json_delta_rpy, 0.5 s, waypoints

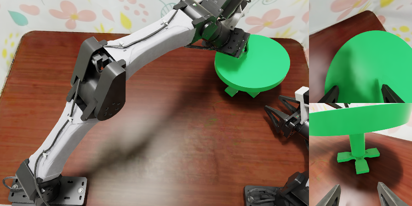R 266 -322 51, 77 57 -29, 59 -81 -3, 58. L 405 -188 133, 24 -65 -73, -59 -69 42, 66. Camera -41 19 677, 43 3 -90, 5 -100 -1

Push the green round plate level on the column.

{"right": {"position": {"x": -19.0, "y": -0.7, "z": 3.5}, "rotation": {"roll": -3.1, "pitch": 2.6, "yaw": -5.8}, "grip": 0.65}, "left": {"position": {"x": -22.3, "y": 14.0, "z": 50.5}, "rotation": {"roll": -0.7, "pitch": -0.1, "yaw": 0.5}}}
